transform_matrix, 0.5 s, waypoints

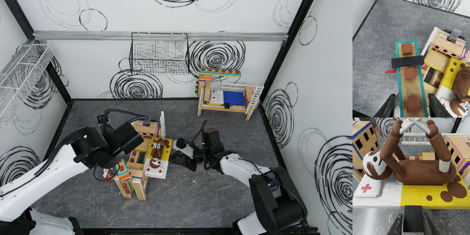R 279 -58 137, 15 89 -44, 99 -17 1, 24. L 240 155 286, 62 20 -76, 32 -95 1, 44. Camera -131 -49 897, 64 -2 -77, -1 -100 1
right matrix: 0.062 0.986 0.153 0.279 0.431 -0.165 0.887 -0.058 0.900 0.011 -0.435 0.137; gripper: 0.024
left matrix: 0.720 0.320 0.616 0.240 0.250 -0.948 0.199 0.155 0.647 0.011 -0.762 0.286; gripper: 0.044

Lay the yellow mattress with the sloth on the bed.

right matrix: 0.070 0.985 0.160 0.286 0.423 -0.175 0.889 -0.033 0.903 0.005 -0.429 0.139; gripper: 0.000
left matrix: 0.720 0.320 0.616 0.240 0.251 -0.947 0.199 0.155 0.647 0.011 -0.762 0.286
